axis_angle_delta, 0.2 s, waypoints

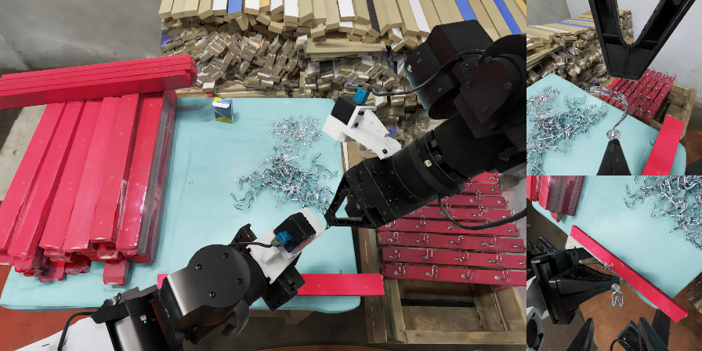R 206 -94 202, -8 53 -85, 44 -74 -50, 41. L 193 -50 136, 58 -74 -35, -80 -58 -10, 1. Camera 56 5 569, 48 1 -88, 1 -100 0

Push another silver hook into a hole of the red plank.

right position: 0.3 0.9 -1.1; rotation: 0.00 0.02 -1.00 3.1; gripper: 4.2
left position: 0.0 0.0 0.0; gripper: 0.0
